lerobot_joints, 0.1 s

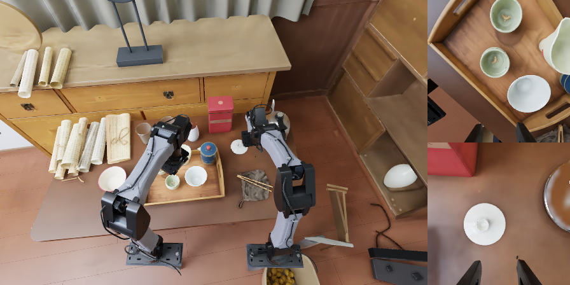R joints 9 108 86 -40 1 -1, 461 -156 118, 46 7 -89, 17 -99 1, 38. L joints -19 93 92 -88 -5 -75, 274 154 196, 4 9 -99, 83 -56 -2, 35. Camera -101 1 968, 54 1 -84, 1 -100 0
{"right_j1.pos": 9.1, "right_j2.pos": 108.2, "right_j3.pos": 86.3, "right_j4.pos": -39.7, "right_j5.pos": 0.9, "right_j6.pos": -1.3, "right_grip.pos": 41, "left_j1.pos": -19.3, "left_j2.pos": 93.0, "left_j3.pos": 91.9, "left_j4.pos": -88.2, "left_j5.pos": -5.1, "left_j6.pos": -75.1, "left_grip.pos": 38}

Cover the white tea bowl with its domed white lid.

{"right_j1.pos": 11.4, "right_j2.pos": 114.2, "right_j3.pos": 90.7, "right_j4.pos": -36.8, "right_j5.pos": 1.3, "right_j6.pos": 1.2, "right_grip.pos": 41, "left_j1.pos": -13.4, "left_j2.pos": 87.3, "left_j3.pos": 88.0, "left_j4.pos": -85.3, "left_j5.pos": -10.7, "left_j6.pos": -65.1, "left_grip.pos": 39}
